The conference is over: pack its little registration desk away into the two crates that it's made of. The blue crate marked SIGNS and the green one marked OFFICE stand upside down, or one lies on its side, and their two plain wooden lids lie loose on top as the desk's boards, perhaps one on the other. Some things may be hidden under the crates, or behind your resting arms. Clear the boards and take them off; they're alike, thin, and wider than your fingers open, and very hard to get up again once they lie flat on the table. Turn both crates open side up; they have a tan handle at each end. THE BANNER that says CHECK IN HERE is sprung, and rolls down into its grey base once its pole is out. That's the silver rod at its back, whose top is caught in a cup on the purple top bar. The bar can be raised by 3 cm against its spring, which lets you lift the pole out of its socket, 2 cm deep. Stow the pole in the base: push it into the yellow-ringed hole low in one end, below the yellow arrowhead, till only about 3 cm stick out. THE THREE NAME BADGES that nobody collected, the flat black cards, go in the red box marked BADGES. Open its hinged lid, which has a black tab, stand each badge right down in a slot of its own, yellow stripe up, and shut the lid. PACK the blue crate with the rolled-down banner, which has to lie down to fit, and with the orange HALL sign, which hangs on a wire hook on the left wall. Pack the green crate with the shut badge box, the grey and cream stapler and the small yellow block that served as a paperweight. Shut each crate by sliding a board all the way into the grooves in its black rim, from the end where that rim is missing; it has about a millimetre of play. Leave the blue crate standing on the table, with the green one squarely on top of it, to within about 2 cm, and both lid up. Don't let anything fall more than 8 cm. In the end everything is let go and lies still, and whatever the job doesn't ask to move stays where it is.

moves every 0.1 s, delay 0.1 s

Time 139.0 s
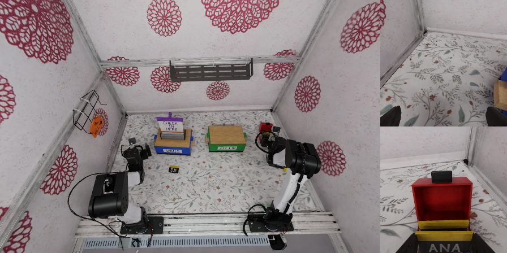C551 R619715406517529594598504481057 L415703380474534590596501527093

R499507500496499498500
R499507500496499498500
R499507500496499499500
R500500500500500500500
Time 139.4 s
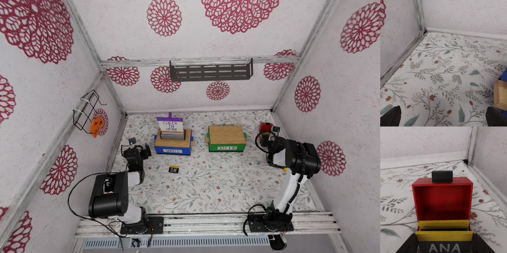C551 R619715406517530594598504481057 L415703380474534590596501527093

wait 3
R500500500500500500516
R500500500500500500516
R500500500500500500511
R500498501
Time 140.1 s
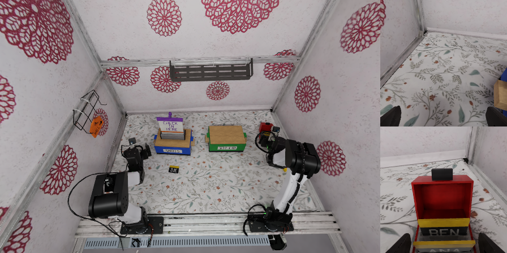C551 R619716406517531594598504481072 L415703380474534590596501527093

R500497501
R500497501
R499491496 L505499478
R498486490 L511498455499501500500
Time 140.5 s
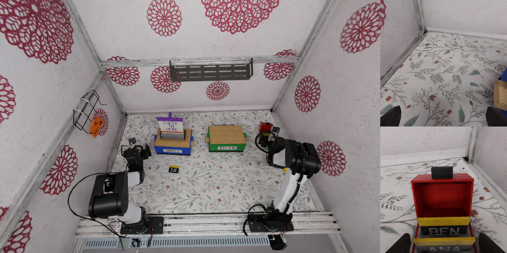C551 R619716405517531593598504481072 L415703379474535590596501527093

R497476485 L526498444492504499500
R498460485503500499500 L538498448485507499500
R499445487506500498500 L550507456473511498500
R498443486506500498500 L554525455460512498500
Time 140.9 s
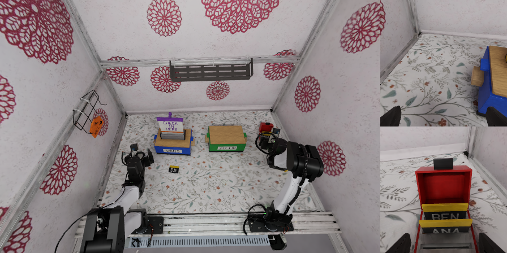C551 R618711400517533593598504481072 L428695364484536592599501517093

R498462489503499499500 L555532455453513499494
R499480492 L554533451451512500494
R500493496 L551532447452512502495
R501495497 L549529446453511503500
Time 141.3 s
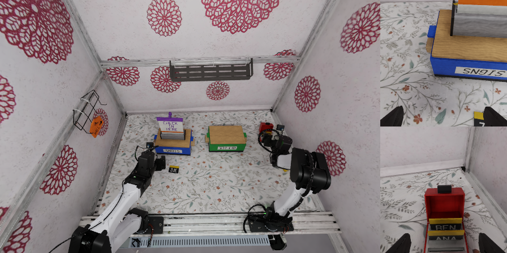C551 R617704398517532593598504481072 L450698355503568573600501495087

R501491498 L542530461461508503500
R501489499503500499500 L536530477468506502500
R500488499503499499500 L527537503478502502500
R500488500504499499500 L523538525487500501500
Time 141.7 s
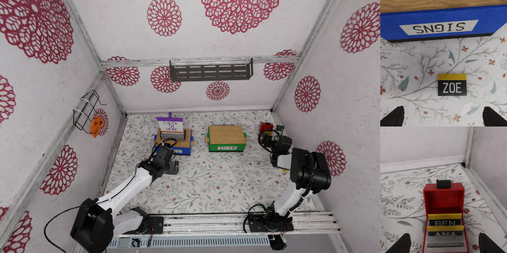C551 R617704398517533593598504481072 L465707349507589545599501484086

R500488500504499499500 L516524524495499500500
R500488500504499499500 L510508517
R500487500504499499500 L504494510503498497500
R500487500504499499500 L502492507503498498500
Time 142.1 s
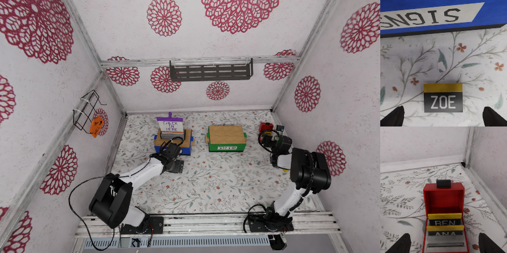C551 R617705398517533593598504480072 L469715353506592539599501483086

R500487500504499498500 L501493505
R500487500504499498500 L500494503
R500487500504499499500 L500494503
R500486501504499499500 L500494503
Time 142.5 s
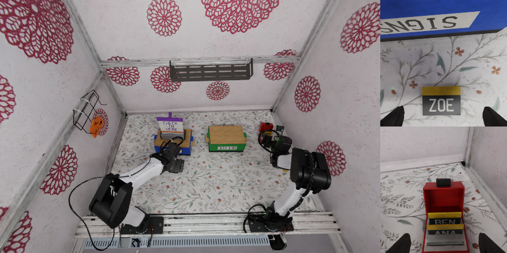C551 R617705397517533593598504480072 L469715354506591540599500484086

R500486501504499498500 L499494502
R500486501504499498500 L499494502
R500486501504499498500 L500494502
R500486501504499498500 L499494503
R500486501504499499500 L500494503
R500486501504499499500 L499494503
R500488501504500499500 L499494502
R500491501503500499500 L500494502
R500493500 L499494502
